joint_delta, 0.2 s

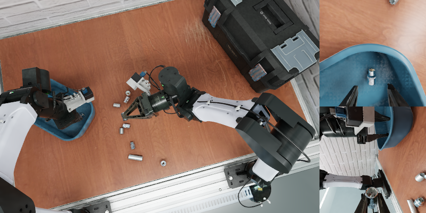R joints 34 113 53 37 -61 70, 280 69 133, -14 97 -18, 1 -18 -98, 15. L joints -4 109 76 -56 10 66, 348 251 55, 1 -17 -99, -95 -31 4, 39. Camera 153 -1 768, 20 -6 -98, -25 -97 0

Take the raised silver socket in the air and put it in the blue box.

R500500500499501499485 L520397538414653537515
